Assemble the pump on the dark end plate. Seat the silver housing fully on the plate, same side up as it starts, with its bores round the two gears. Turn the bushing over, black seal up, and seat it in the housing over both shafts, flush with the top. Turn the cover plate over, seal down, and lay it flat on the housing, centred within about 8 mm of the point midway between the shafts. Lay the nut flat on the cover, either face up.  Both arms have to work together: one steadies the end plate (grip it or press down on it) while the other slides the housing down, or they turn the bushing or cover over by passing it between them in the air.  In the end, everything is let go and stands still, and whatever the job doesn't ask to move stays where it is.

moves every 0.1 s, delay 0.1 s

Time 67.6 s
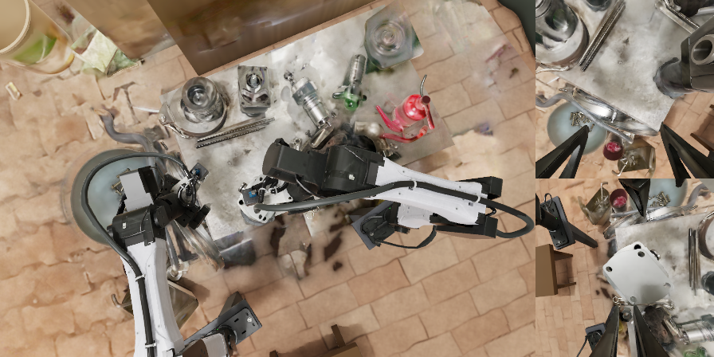C583 R505665259461591484476507597016 L451687265526591532577501436091

R479493506507500504490 L497524501496495501500
R488488505505500505490 L499514498496497500500
R494484504504500506490 L501510497496499499500
R494484504503500506490 L502509498497499499500
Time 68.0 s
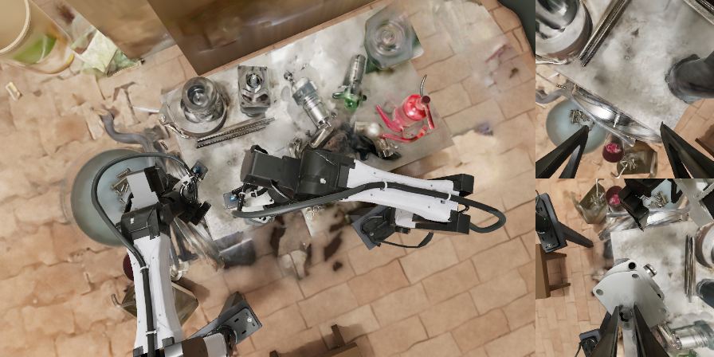C583 R496668259463592488475503597016 L448695267521592533580503440091

R495484503503500505490 L502509498497500499500
R495484503502500505490 L502510498497500499500
R497487502502500504490 L501508498
R499493501 L501506498
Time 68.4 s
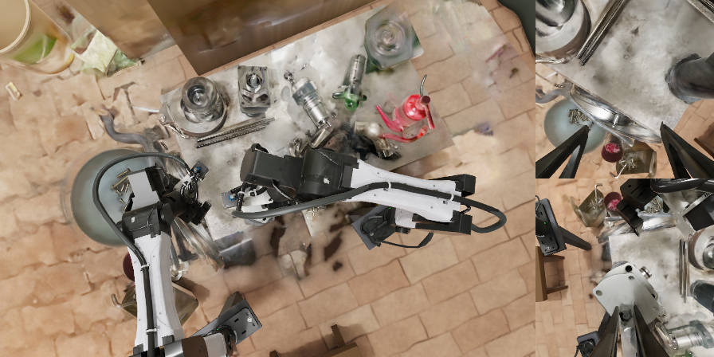C583 R495665260460591490475500597016 L449696267522592532580502440091

R500496501 L500502499
R500497500
hold
hold
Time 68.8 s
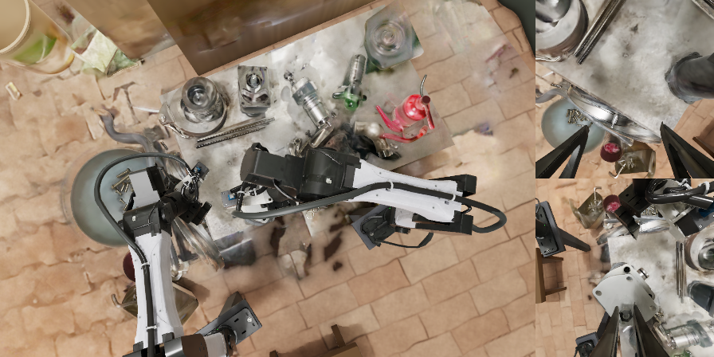C583 R494664260459591490475499597016 L449697267522593531580501440091

hold
R501501500
R501503500
R501509501
R501515502
R503519502
R505516501
R506509501
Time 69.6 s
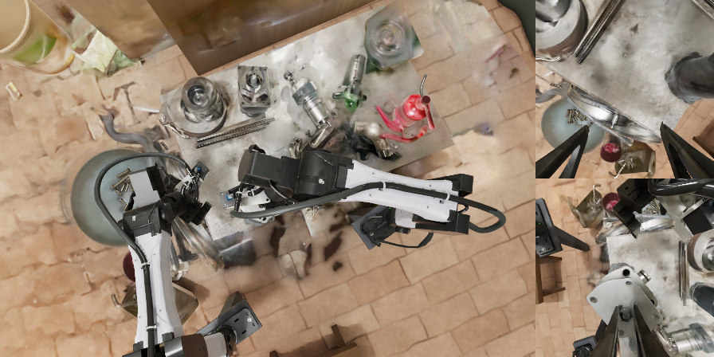C583 R493669260460591490475499597016 L449697267522593531580501440091

R506504501
R505501501
R505501501
R504501501
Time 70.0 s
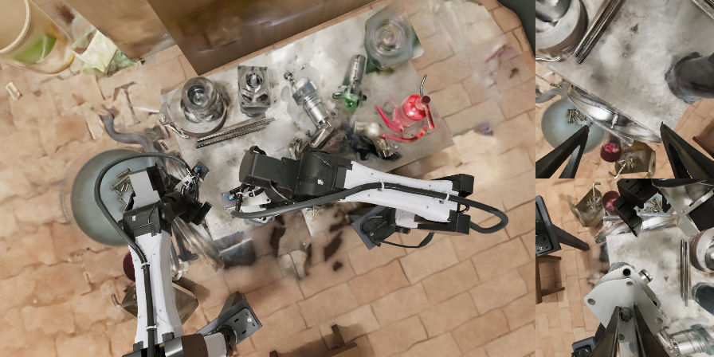C583 R494670260460591490475499597016 L449697267522593531580501440091

R504501501
R504501501
R504501501
R503501502
R501501501
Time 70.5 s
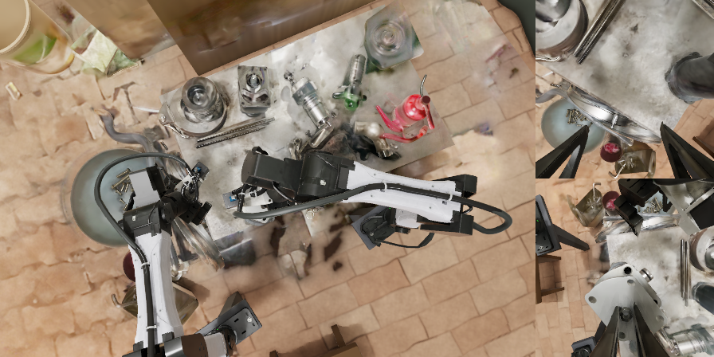C583 R494670260459591490475499597016 L449697267522593531580501440091

hold
hold
R500501500499501500535
R500501500499501500535
R500501500499500500524
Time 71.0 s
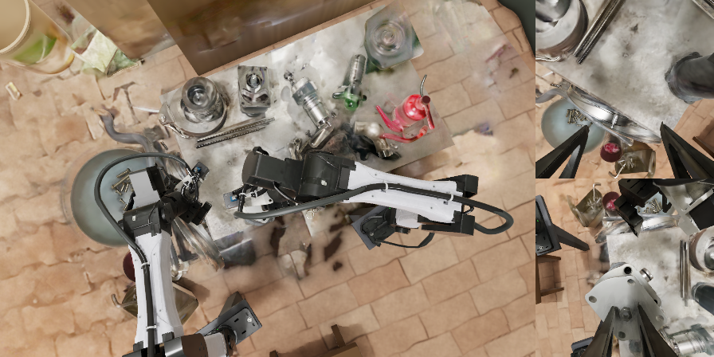C583 R494670260459591491474498597038 L449697267522593531580501440091

hold
R500499500
R500497500
R503487502
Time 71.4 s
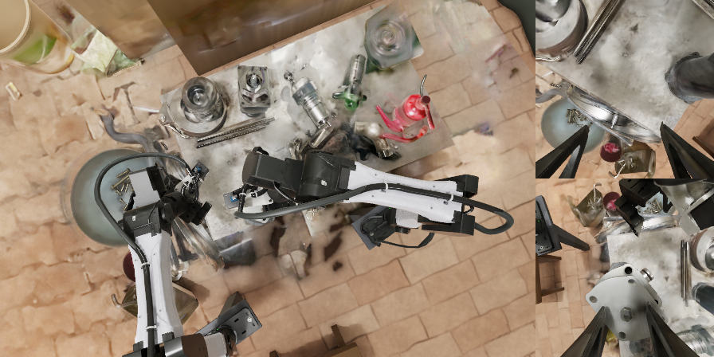C583 R494670260459590490474499597050 L449697267522593530580501440091

R506477503
R507464505
R506457506501501503500
R504466506
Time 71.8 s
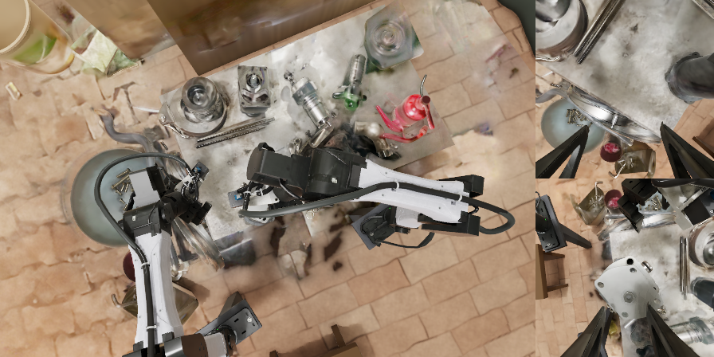C583 R498665260461591489475500597050 L449697267522593530580501440091

R500479505
R497493504
R495500503
R495502503
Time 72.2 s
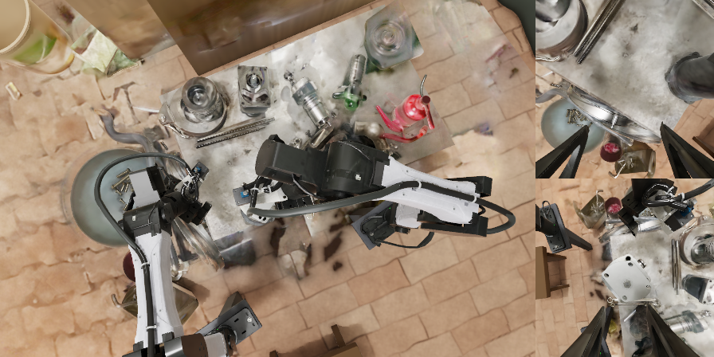C583 R501655261458590491475499597050 L449697267522593530580501440091

R495502503
R495501503
R495501503
R496502502
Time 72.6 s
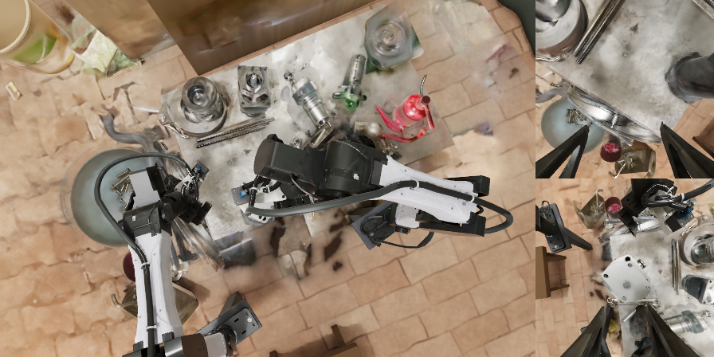C583 R500656261458590490475499597050 L449697267522593530580501440091

R498501501
hold
hold
hold
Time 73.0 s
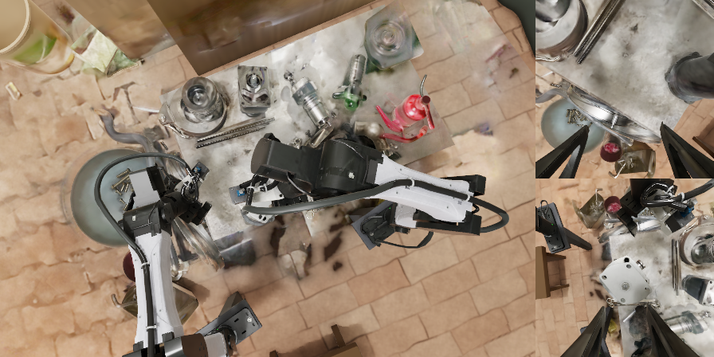C583 R499656261459591490475499597050 L449697267522593530580501440091

hold
hold
hold
hold
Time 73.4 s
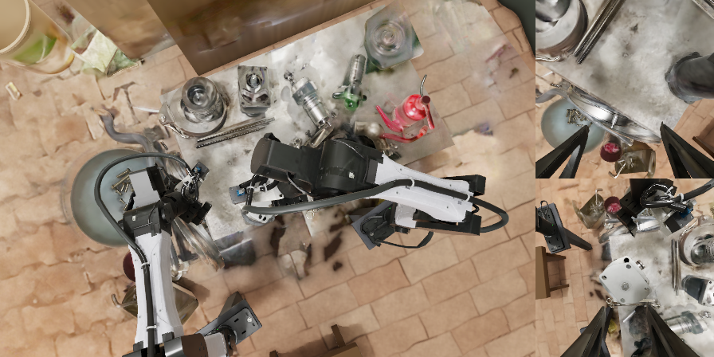C583 R499656261459591491475499597050 L449697267522593530580501440091

hold
hold
hold
hold
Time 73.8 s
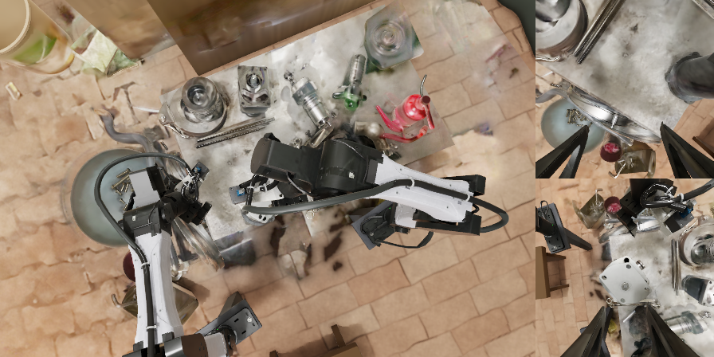C583 R499656261459591490475499597050 L449697267522593530580501440091

hold
hold
hold
hold
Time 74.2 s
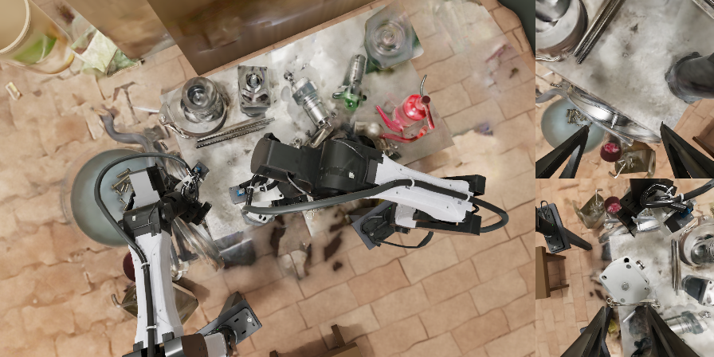C583 R499656261459591490475499597050 L449697267522593530580501440091

done
